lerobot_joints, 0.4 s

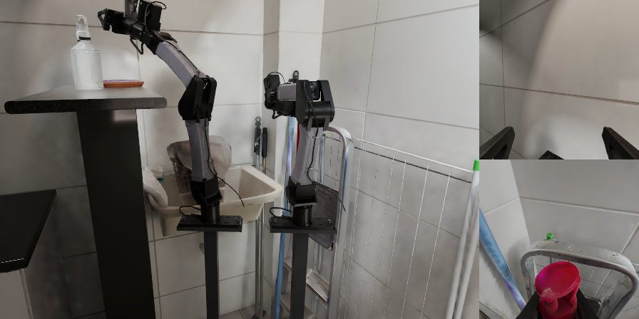R joints 17 76 72 -26 61 26, 370 -184 329, 66 -70 -26, -73 -69 1, 27. L joints 58 95 135 -18 0 0, 228 509 670, 50 78 37, 85 -53 -1, 92. Camera -948 10 476, 96 4 -26, 5 -100 0
{"right_j1.pos": 17.5, "right_j2.pos": 75.7, "right_j3.pos": 71.8, "right_j4.pos": -25.7, "right_j5.pos": 61.1, "right_j6.pos": 26.5, "right_grip.pos": 30, "left_j1.pos": 57.7, "left_j2.pos": 95.2, "left_j3.pos": 135.5, "left_j4.pos": -17.6, "left_j5.pos": -0.3, "left_j6.pos": -0.2, "left_grip.pos": 100}

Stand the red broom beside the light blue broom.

{"right_j1.pos": 16.8, "right_j2.pos": 78.0, "right_j3.pos": 71.3, "right_j4.pos": -23.0, "right_j5.pos": 58.6, "right_j6.pos": 25.0, "right_grip.pos": 0, "left_j1.pos": 57.7, "left_j2.pos": 95.2, "left_j3.pos": 135.5, "left_j4.pos": -17.6, "left_j5.pos": -0.3, "left_j6.pos": -0.2, "left_grip.pos": 100}
